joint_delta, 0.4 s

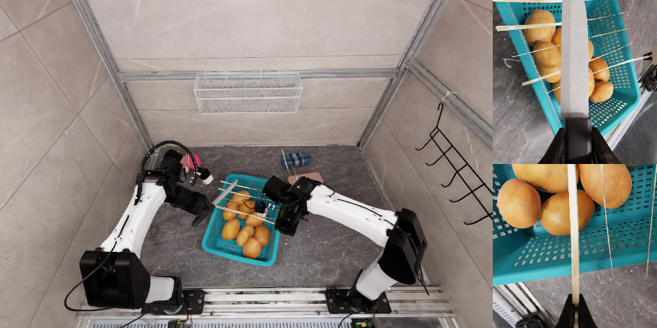R joints 48 94 78 -69 1 -18, 204 -71 146, 5 6 -100, 92 -40 2, 5. L joints -3 78 68 -71 35 23, 250 193 205, 11 -59 -80, -52 -72 46, 24. Camera -133 54 883, 65 1 -76, 0 -100 -1

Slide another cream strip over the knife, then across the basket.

R501552536495489452495 L500500500500500500476
